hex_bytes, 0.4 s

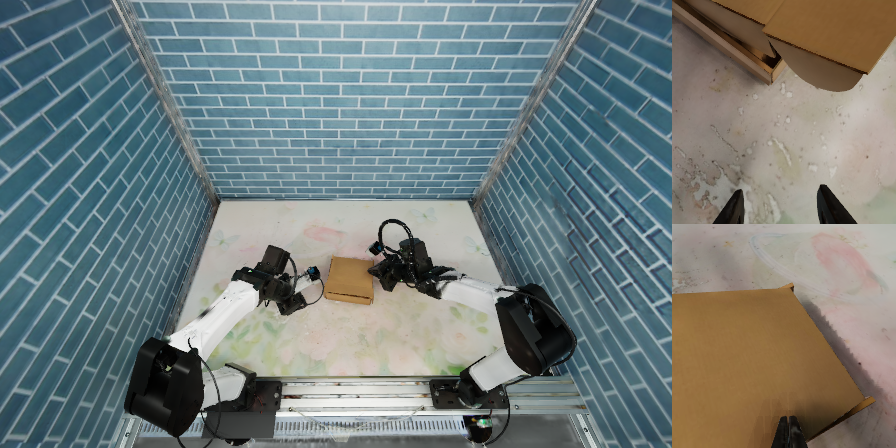R 124 788 456, -66 63 40, 55 4 83, 0. L -99 783 356, 41 89 21, 50 -3 -86, 44. Camera 888, 1 77 64, 100 -1 0

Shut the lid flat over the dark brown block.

77C7D784A7A877E80CFFF8048037FA800800800857
